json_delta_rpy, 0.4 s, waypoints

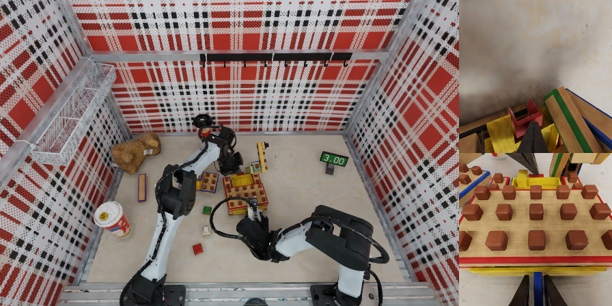R 284 -20 36, 85 14 -50, 16 -99 0, 16. L 471 12 57, 8 -50 -86, 14 -85 51, 0. Camera -122 57 899, 64 0 -77, -1 -100 -1

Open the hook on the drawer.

{"right": {"position": {"x": -0.1, "y": 0.2, "z": -0.3}, "grip": 0.16}, "left": {"position": {"x": -2.5, "y": 2.5, "z": -15.5}, "rotation": {"roll": 1.3, "pitch": 1.3, "yaw": -0.3}}}
